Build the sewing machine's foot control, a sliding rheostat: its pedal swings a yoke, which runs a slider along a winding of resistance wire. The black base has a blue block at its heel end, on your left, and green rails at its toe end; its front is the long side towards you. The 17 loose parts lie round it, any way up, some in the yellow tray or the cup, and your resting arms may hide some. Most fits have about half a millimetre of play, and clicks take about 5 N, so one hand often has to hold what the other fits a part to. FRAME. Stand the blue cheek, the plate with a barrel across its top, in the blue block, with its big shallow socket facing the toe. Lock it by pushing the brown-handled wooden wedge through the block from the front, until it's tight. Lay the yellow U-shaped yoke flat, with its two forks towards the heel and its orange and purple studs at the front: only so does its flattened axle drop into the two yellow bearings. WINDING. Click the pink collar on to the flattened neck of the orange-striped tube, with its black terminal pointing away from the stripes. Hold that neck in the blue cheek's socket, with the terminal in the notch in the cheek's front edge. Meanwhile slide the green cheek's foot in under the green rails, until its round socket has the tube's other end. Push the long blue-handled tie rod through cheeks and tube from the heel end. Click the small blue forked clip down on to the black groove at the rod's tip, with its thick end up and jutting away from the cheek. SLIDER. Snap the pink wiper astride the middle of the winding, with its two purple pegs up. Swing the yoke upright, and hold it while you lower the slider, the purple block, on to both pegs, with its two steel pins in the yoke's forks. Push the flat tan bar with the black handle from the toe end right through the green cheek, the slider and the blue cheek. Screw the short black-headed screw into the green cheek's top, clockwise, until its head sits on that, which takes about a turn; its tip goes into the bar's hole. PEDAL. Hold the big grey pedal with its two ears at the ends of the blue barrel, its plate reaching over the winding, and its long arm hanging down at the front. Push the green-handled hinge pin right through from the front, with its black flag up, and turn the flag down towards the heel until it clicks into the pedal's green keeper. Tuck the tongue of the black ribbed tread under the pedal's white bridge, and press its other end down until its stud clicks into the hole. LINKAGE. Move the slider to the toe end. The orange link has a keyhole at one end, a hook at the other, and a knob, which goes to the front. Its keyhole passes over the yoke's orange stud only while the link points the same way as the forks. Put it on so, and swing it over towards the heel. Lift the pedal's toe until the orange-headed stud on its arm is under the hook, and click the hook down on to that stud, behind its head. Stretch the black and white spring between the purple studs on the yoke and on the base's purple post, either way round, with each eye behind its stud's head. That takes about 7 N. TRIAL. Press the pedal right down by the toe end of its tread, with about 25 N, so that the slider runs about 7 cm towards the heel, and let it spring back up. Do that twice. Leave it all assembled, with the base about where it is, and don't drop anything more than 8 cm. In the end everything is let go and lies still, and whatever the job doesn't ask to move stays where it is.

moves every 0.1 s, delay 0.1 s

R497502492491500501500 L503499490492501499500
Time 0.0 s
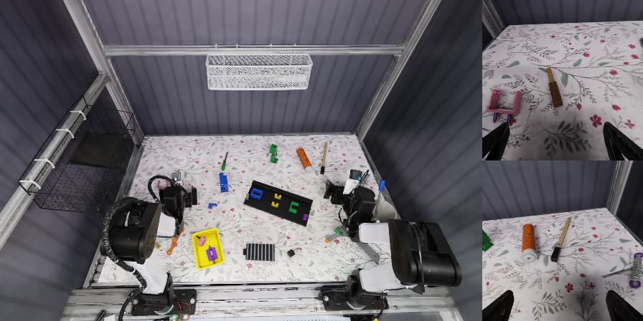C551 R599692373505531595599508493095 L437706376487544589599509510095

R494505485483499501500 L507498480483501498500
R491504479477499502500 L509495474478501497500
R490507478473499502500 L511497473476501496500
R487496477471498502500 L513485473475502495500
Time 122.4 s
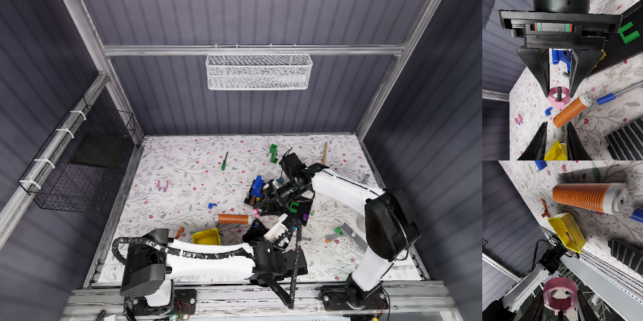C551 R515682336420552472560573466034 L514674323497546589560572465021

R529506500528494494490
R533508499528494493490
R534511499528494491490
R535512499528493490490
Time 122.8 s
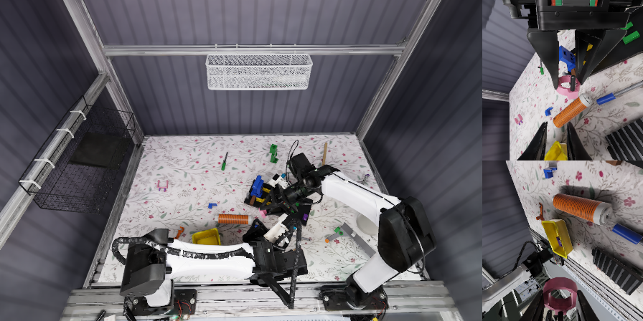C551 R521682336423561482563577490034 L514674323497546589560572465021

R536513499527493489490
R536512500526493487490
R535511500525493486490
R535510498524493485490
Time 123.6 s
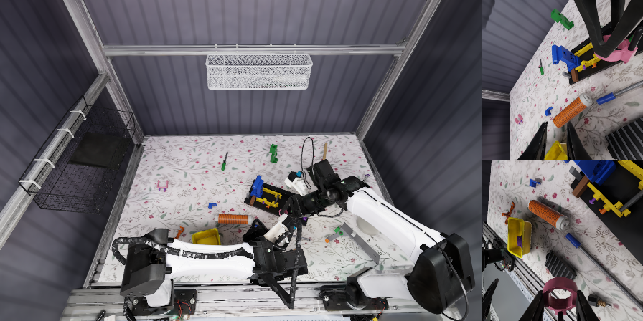C551 R539682334438578508575556536034 L514674323496547588559572464021

R536503494520498481490 L488521499474505515500
R537501493520500480490 L486526504471507515500
R538499493520502480490 L487528505470509514500
R538497491520504480490 L489526504470512510500
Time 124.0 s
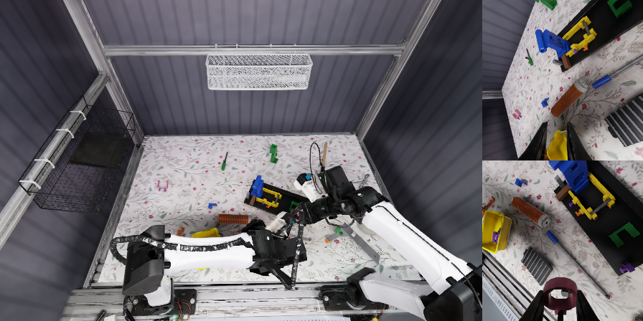C551 R548678332449583525580535549034 L511678324492564577550569448021

R539497491520506480490 L492523503471514506500
R535494490520506483490 L494521503472516502500
R530493489519505486490 L495518503473518498500
R522498494513505490490 L495518504475520494500
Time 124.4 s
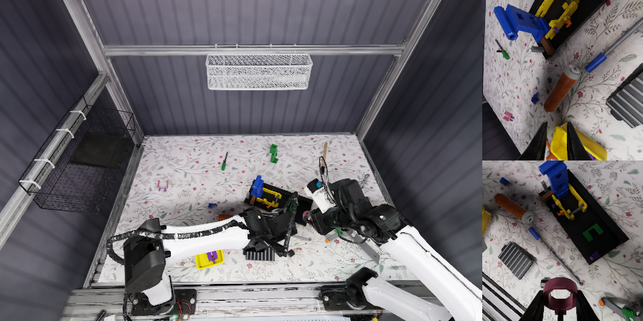C551 R556673327461581544584511554034 L507685328490581558539557428021

R516504500507505492490 L495520504476522493500
R511509505502505494490 L497521504478525490540
R508511505500504495490 L500520504481526487540
R506510504500504497490 L501518505484528483524
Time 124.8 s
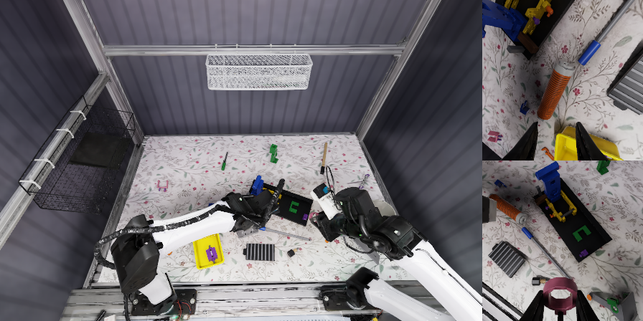C551 R560671325465578551584503553034 L501691333500592540530538412049

R505509504500503497490 L503515505488528480500
R503506504500503498490 L504512507492529478500
R501501504 L506510508495529477500
R500499503 L506509509499529475500
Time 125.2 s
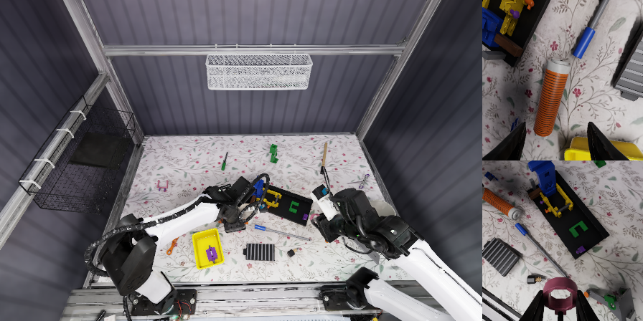C551 R561673326469580551586500552034 L496698337520595524515521403063

R499498502 L506507508502528475500
R499499502 L509501504503523479500
R499499501 L511497502504518482500
L510496501504514485500
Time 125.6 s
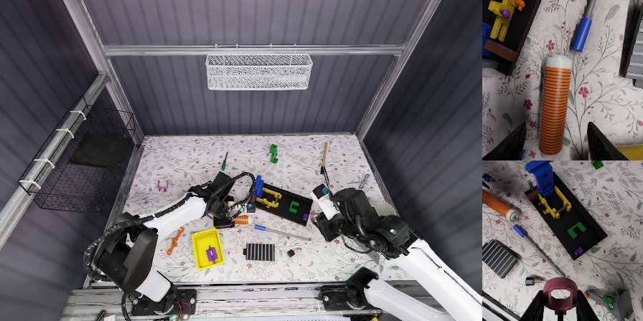C551 R561673326469580552586500551034 L493702341535592519503519402063

L505500498502510488500
L501501498501508489500
L502501498501507490500
L502501497501506490500
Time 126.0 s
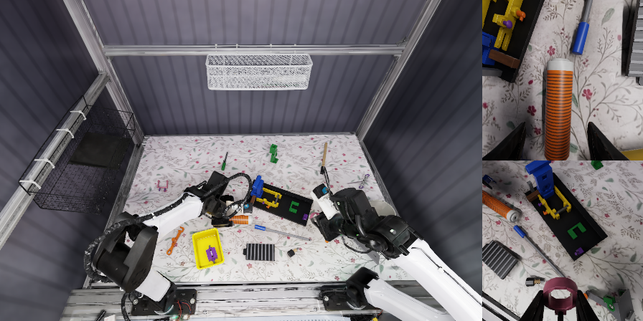C551 R561673326469579552586500551034 L493703342542589518498521402063

L501502497500506491500
L501502497500505491500
L503500496500505492500
L506500494500505493500
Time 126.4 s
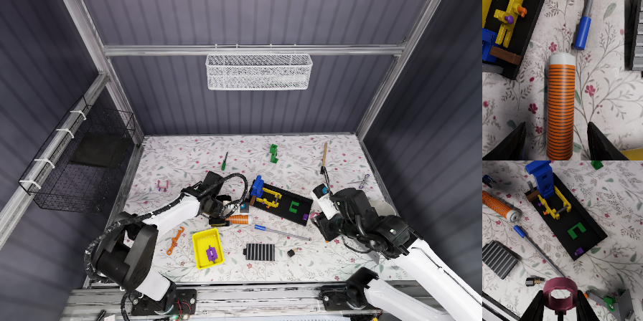C551 R561673326469579552586500551034 L491704343544588518497522402063

L507499494500505493500
L506499494499504493500
L506500494499504494500
L505499495499503495500
